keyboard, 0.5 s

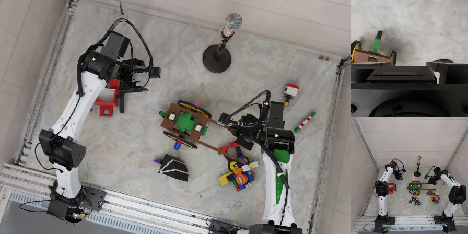R 196 981 88, -43 88 20, -43 0 -90, 10. L -103 967 252, 54 84 -4, 5 1 100, 54. Camera 1139, 0 99 13, 100 0 0

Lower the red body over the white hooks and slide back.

R> d2 s1 x10
